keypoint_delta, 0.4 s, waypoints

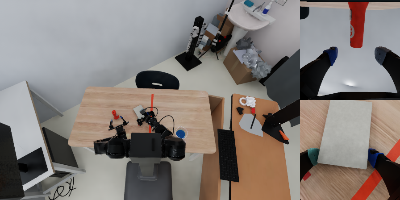R -87 1276 527, -44 71 56, 79 0 62, 84. L -295 1190 469, -37 16 91, -93 1 -38, 70. Camera 1292, -2 88 47, 100 2 0

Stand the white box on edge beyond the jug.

R504490496533501526470501476 L500500500496500498504500502
